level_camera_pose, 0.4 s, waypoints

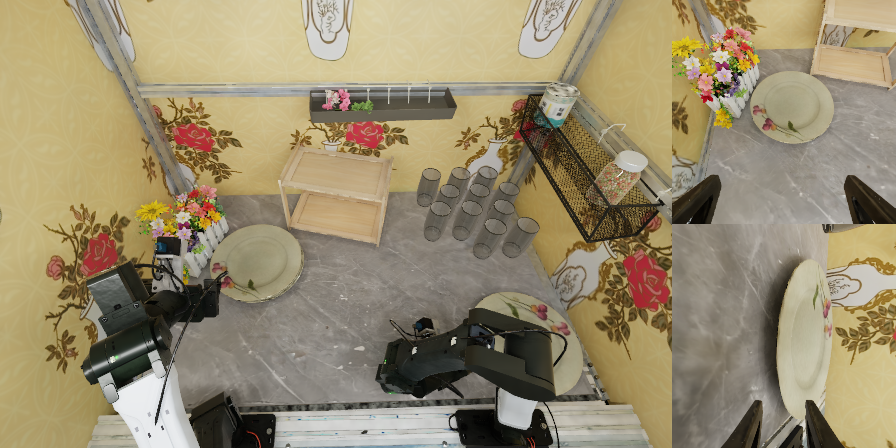R 298 829 270, 76 48 44, 51 -86 7, 32. L -281 567 323, 2 61 79, 100 -1 -2, 90. Camera 887, -1 77 64, 100 1 0
R574707318576548544551414507032 L430642331502561579600499498090

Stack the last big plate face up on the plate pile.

R577704317580542543543410509032
